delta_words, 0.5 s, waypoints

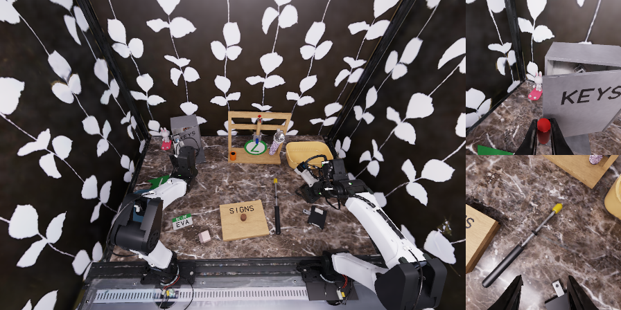R 296 702 405, -33 82 46, 81 0 59, 46. L -241 650 589, -46 18 87, 88 0 47, 15. Camera 873, 1 77 64, 100 -1 0

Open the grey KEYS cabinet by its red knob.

R tipaway 0 open 1 L right 75 down 15 near 49 tipnear 7 ccw 9 tipright 1 close 15
